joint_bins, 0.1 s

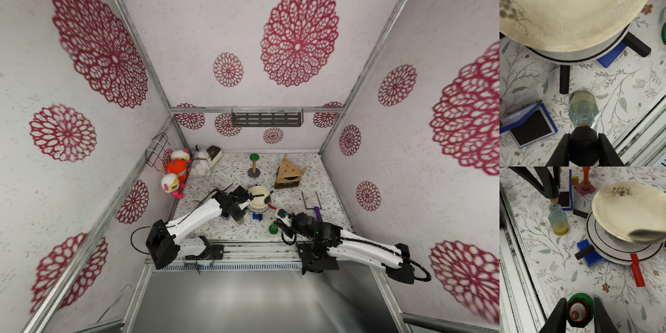R joints 64 33 24 -28 4 4, 115 -89 143, 42 70 -59, 86 -51 1, 24. L joints -46 73 56 -58 2 6, 171 115 126, 15 -21 -97, -80 -61 0, 26. Camera -129 58 897, 64 0 -77, -1 -100 -1

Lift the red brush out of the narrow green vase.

128 128 128 128 128 128 55 130 118 121 125 127 120 35
